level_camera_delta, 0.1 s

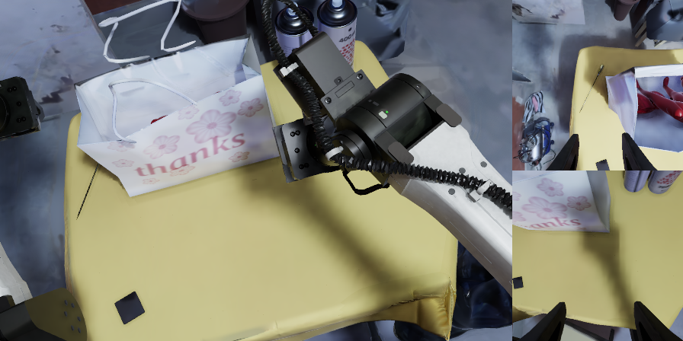R -5 604 327, -27 88 40, 94 15 30, 64. L -396 570 385, -6 87 49, 98 -5 21, 39. Camera 861, -11 89 44, 99 12 0

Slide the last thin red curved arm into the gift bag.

R500500500500500500501 L503506499498501498501
